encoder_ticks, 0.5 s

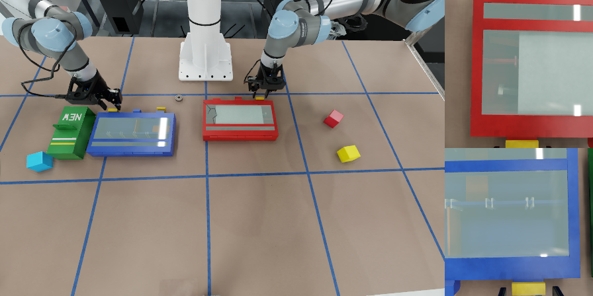R joints 30 -94 117 -72 110 70, 315 -384 66, -1 0 -100, -4 -100 0, 52. L joints -18 -103 -118 -95 -101 -76, 262 233 67, 0 0 -100, -3 -100 0, 52. Camera 803 7 704, -41 7 -91, 5 100 5
2394,977,3380,1224,3303,2844,52,1844,880,710,972,894,1185,52

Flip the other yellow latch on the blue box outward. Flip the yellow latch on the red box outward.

2383,982,3356,1246,3296,2851,52,1848,878,737,948,898,1182,52
